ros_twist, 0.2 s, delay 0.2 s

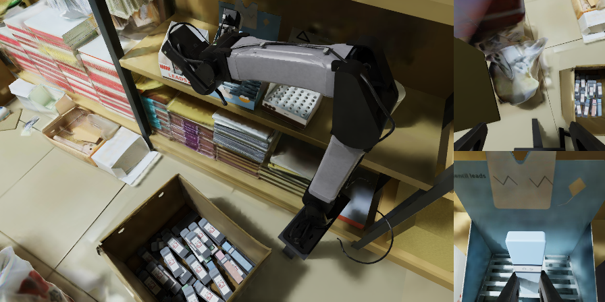R 373 -408 589, 34 -88 -34, -93 -36 1, 22. L 276 361 644, 45 0 -89, 0 -100 0, 92. Camera -9 24 1023, 39 -40 -83, -72 -69 0

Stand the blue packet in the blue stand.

right_twist: {linear: {x: 0.001, y: 0.001, z: -0.002}, angular: {x: 0.00, y: 0.00, z: 0.00}}
right_gripper: {position: 0.000}
left_twist: {linear: {x: 0.000, y: 0.000, z: 0.000}, angular: {x: 0.00, y: 0.00, z: 0.00}}
left_gripper: {position: 0.092}
